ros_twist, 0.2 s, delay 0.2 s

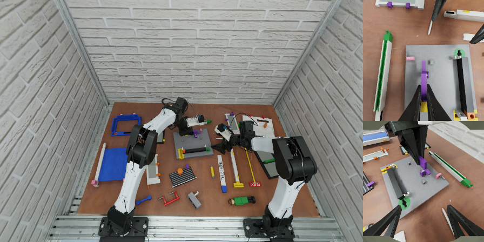R 410 -124 62, 36 75 -56, 90 -43 -1, 88. L 458 10 64, 7 -53 -85, -99 -14 0, 7. Camera -121 68 897, 62 0 -78, 1 -100 1

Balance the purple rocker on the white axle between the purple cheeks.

right_twist: {linear: {x: 0.000, y: 0.000, z: 0.000}, angular: {x: 0.00, y: 0.00, z: 0.00}}
right_gripper: {position: 0.088}
left_twist: {linear: {x: -0.001, y: -0.002, z: -0.007}, angular: {x: 0.00, y: 0.00, z: 0.00}}
left_gripper: {position: 0.000}
